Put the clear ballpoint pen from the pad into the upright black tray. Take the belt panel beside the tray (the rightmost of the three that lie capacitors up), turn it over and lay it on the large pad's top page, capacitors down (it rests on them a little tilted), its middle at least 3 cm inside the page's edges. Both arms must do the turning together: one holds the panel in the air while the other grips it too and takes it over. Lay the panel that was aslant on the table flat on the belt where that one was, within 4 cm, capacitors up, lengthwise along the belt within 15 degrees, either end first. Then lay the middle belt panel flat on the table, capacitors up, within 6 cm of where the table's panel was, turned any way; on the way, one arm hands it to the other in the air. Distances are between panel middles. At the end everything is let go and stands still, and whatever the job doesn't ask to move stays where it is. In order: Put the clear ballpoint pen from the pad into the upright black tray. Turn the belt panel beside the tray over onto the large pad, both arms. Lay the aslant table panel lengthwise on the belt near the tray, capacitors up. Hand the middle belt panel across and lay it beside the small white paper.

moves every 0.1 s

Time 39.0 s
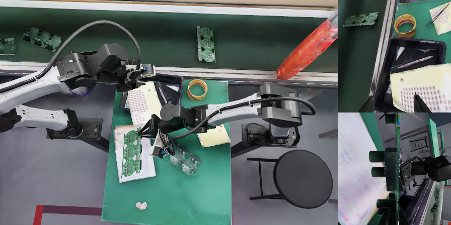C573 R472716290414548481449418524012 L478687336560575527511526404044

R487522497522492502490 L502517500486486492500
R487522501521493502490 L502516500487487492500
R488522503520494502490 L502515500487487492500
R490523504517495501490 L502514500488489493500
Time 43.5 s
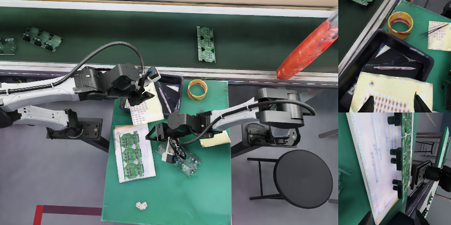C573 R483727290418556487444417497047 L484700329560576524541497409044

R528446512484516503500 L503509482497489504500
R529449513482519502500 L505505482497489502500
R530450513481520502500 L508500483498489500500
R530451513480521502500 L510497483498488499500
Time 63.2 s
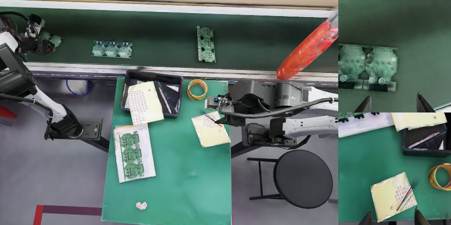C573 R540693303444583505508500600047 L368723394522581555594498466050

L483490506507506502500
L487488507507505503500
L488487508507505503500
L488488507507504503500
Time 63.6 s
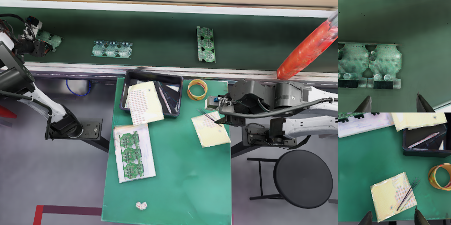C573 R540693303444583505508500600047 L366724394525580555593497463050

L486489506506504502500
L487490505506504502500
L487490506506504503500
L490488507506503503500
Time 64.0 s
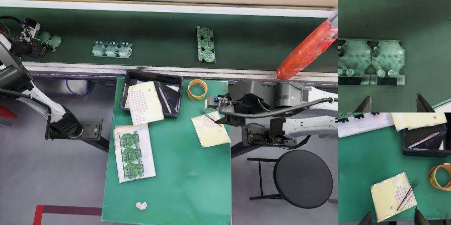C573 R540693303444583505508500600047 L363726393527579555592496461050

L492486508506502503500
L492486509506502503500
L492486509505501503500
L492486508505501503500
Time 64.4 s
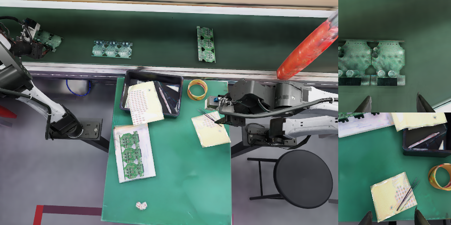C573 R540693303444583505508500600047 L363726393527579555592496460050

L492486508505501503500
L494489506504501503500
L497493504503501502500
L498495502
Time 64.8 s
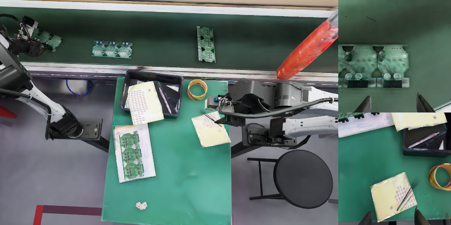C573 R540693303444583505508500600047 L362724394527577557591499459050

L498496502
L498496502
L499497501
L499498501
L499498501
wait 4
L501506504499500500500
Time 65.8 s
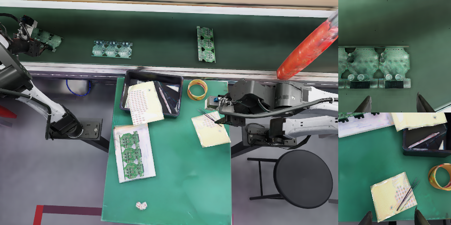C573 R540693303444583505508500600047 L361723395526577558591500459050

L502513508498500499500
L505519511497500498500
L507525511495499496500
L509524508494499496500
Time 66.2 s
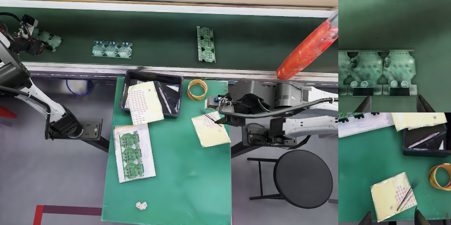C573 R540693303444583505508500600047 L361725398526576559591501459050

L509522506495499496500
L507520504495499497500
L508521502495499497500
L509522501494499498500
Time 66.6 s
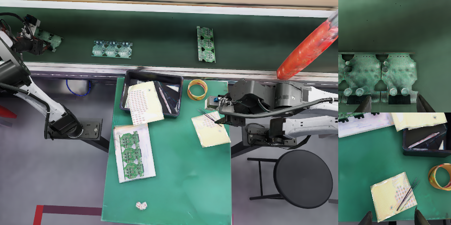C573 R540693303444583505508500600047 L361728400527576559591500459050

L509522500494499498500
L508522500494499498500
L506521501495499498500
L506519500495499498500
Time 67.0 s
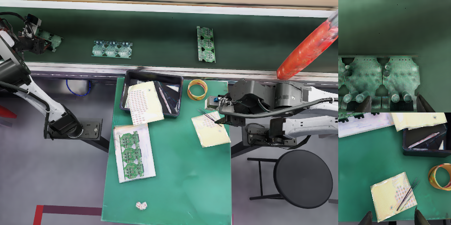C573 R540693303444583505508500600047 L361729402526576560591500459050

L507518498495499498500
L507517497495500498500
L508517496494500498500
L508517496494500498500
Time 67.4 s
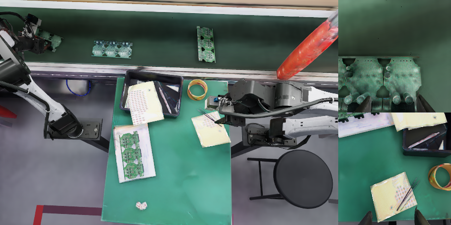C573 R540693303444583505508500600047 L361729402526576560591501459050

L508517496494500498500
L507515496495499498500
L504510496496499498500
L503507496497499498500
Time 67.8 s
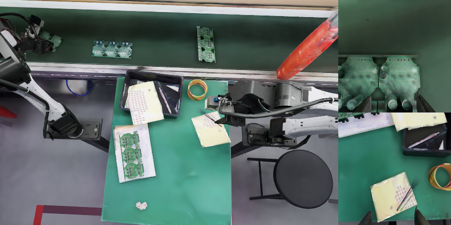C573 R540693303444583505508500600047 L363732402527578557591498459050

L503505496
L502503497
L502502498
hold
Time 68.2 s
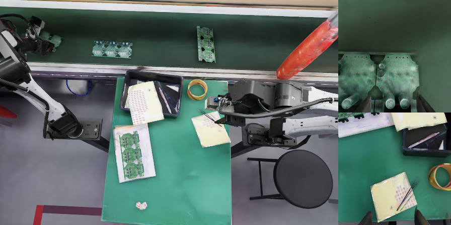C573 R540693303444583505508500600047 L363733401527578556592497460050

hold
L501500500500501500492
L501500500500501500492
L500500500501500500485
L500500501501500500485
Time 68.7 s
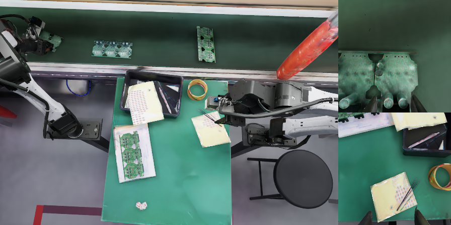C573 R540693303444583505508500600047 L363733401527579555592496460033

L500499501501500500485
L499498502501500501485
L499498502501500501485
L499498502501500501492
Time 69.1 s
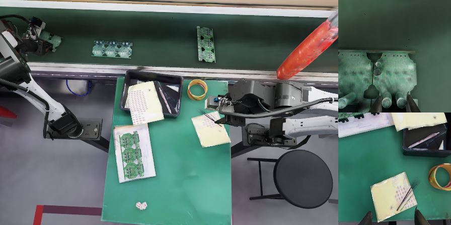C573 R540693303444583505508500600047 L363734401528579555592496460026

L499498502501500501492
L496484505503500502492
L493470508505500504490
L492463511507500505490
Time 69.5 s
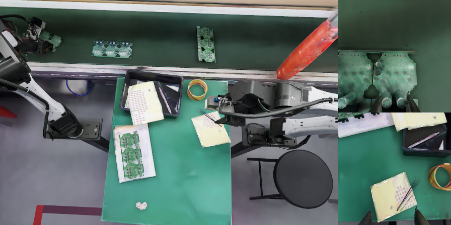C573 R540693303444583505508500600047 L363733401528579555592496460026

L491454511507500505490
L493447509507500505490
L505453500505501504490
L517463492504502504490
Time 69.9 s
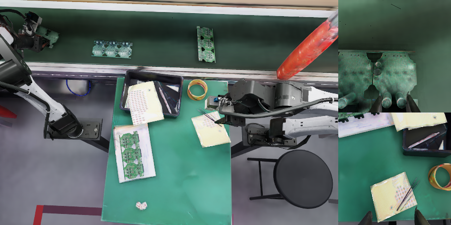C573 R540693303444583505508500600047 L364725401527578556591497459026

L529470487503504504490
L536476483501504504490
R497501502500500499500 L537480481501505504490
R495502504 L535482481501505505490
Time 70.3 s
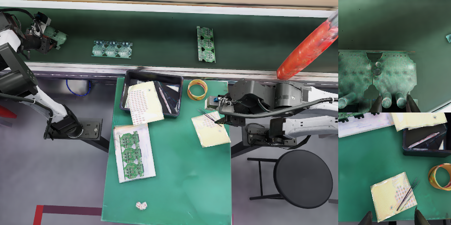C573 R540693303444583505508500600047 L375721396529579554589499454026

R491502507 L535484480501505505490
R487500509500500499500 L535486480501505504490
R485497509 L535486480501506504490
R482493509 L535487479501506504490
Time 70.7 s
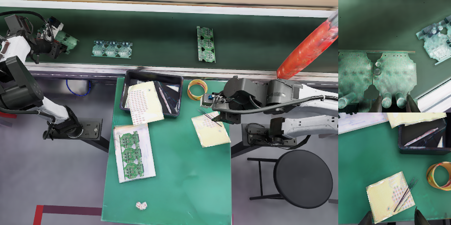C573 R538696307448585506510500599047 L389719389531580551584502446026

R480490509500498502500 L535488479502506504490
R480491509499498502500 L534489478502506504490
R480492510499498502500 L533489478502506503490
R480492510500498502500 L533490478502506503490
